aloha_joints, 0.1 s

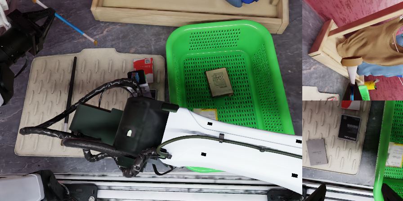R joints 76 111 101 -74 17 64, 145 65 149, 33 2 -94, 18 -98 4, 83. L joints 18 83 40 26 47 -56, 407 305 200, 84 -50 -19, -3 -41 91, 5. Camera 7 11 705, 34 9 -94, 3 -100 -8
[0.307, 1.446, 0.692, 0.460, 0.823, -0.979, 0.05, 1.325, 1.932, 1.768, -1.286, 0.303, 1.117, 0.87]

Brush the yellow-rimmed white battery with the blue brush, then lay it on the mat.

[0.307, 1.446, 0.692, 0.460, 0.823, -0.979, 0.00, 1.203, 1.678, 1.500, -1.265, 0.221, 1.043, 0.87]
